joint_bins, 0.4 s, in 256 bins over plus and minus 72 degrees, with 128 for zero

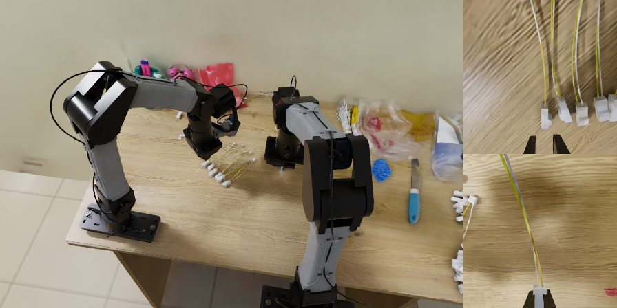R joints 17 104 76 -57 1 16, 298 -73 85, 8 4 -100, 26 -96 -2, 8. L joints -37 96 58 -49 -1 8, 268 145 48, 5 0 -100, -50 -87 -3, 15. Camera -244 -178 874, 53 25 -81, 43 -90 0

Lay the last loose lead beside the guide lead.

147 129 129 129 128 181 7 144 98 136 106 124 110 138
